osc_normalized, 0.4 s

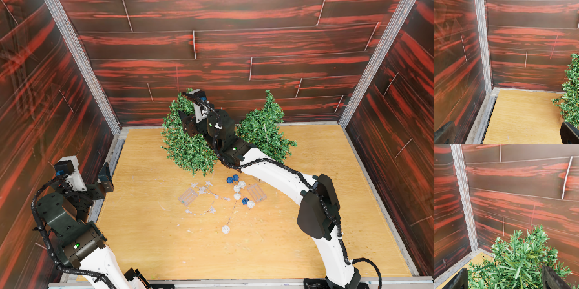R 477 147 369, 83 55 3, 55 -83 -2, 69. L 265 421 341, 99 12 -3, 12 -99 -1, 90. Camera -122 47 879, 65 1 -76, -1 -100 -3

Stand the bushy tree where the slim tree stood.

[0.003, -0.024, -0.001, -0.020, -0.004, 0.004, 0.29, 0.000, 0.000, 0.000, 0.000, 0.000, 0.000, -1.00]
